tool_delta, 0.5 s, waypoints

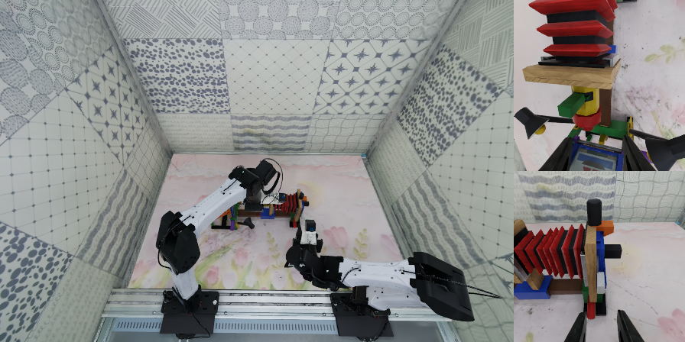R 181 763 328, 4 29 96, 100 -2 -4, 27. L -2 728 416, 9 96 26, -3 27 -96, 47. Camera 906, 0 78 62, 100 0 0

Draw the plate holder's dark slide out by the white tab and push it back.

R527504467499503501500 L497513430505502500501
